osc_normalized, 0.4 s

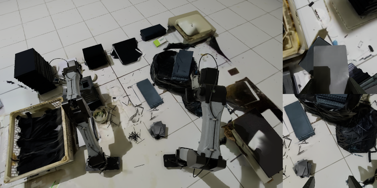R 274 -272 317, 46 -1 -89, 0 -100 1, 49. L 450 456 137, 0 54 -84, 100 1 1, 52. Camera -92 -11 987, 50 0 -87, -4 -100 -2

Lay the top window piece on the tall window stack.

[0.000, 0.000, 0.000, 0.000, 0.000, 0.000, -0.07, -0.004, 0.002, 0.003, -0.002, -0.008, 0.002, 0.10]
